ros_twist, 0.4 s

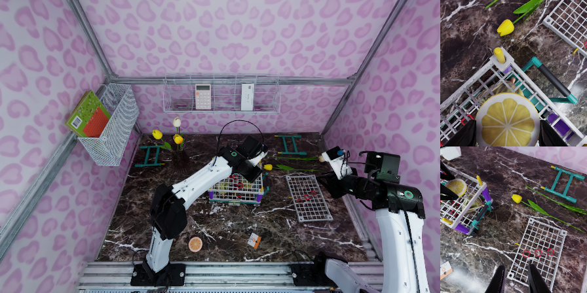R 253 -288 304, 64 30 -71, 42 -91 0, 22. L 354 -66 187, 34 -38 -86, -75 -66 -1, 57. Camera -81 59 886, 63 1 -77, 0 -100 -1

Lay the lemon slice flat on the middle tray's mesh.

right_twist: {linear: {x: 0.000, y: 0.000, z: 0.000}, angular: {x: 0.00, y: 0.00, z: 0.00}}
right_gripper: {position: 0.022}
left_twist: {linear: {x: -0.001, y: 0.000, z: -0.001}, angular: {x: 0.00, y: 0.00, z: 0.00}}
left_gripper: {position: 0.050}
